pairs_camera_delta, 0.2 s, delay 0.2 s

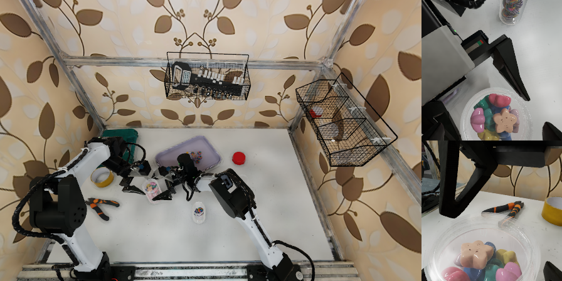R -252 209 822, -91 35 -22, -41 -71 57, 93. L -261 177 784, 63 61 49, -25 75 -62, 85. Camera 850, 2 -64 -77

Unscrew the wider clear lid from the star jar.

R: position x=+3 y=+5 z=+2 rotation rx=-1.1 ry=-0.4 rz=-1.2 grip=+1 | L: position x=+4 y=+7 z=+2 rotation rx=-1.3 ry=+0.8 rz=+1.0 grip=+1
